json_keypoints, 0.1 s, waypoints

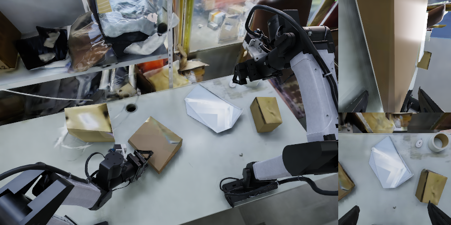R 280 -352 312, 46 3 -89, 2 -100 -2, 92. L 201 32 43, 41 -78 -48, 22 -42 88, 68. Camera -103 32 798, 54 -16 -83, -28 -96 0
{"right": {"points": [224.7, -354.9, 418.6, 279.0, -295.9, 313.3, 281.4, -407.7, 311.3]}, "left": {"points": [152.2, 125.9, 100.4, 210.8, 13.9, 81.5, 191.5, 51.1, 4.6]}}

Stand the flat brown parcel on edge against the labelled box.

{"left": {"points": [157.4, 115.2, 93.0, 216.0, 3.2, 75.5, 197.0, 38.7, -1.1]}}
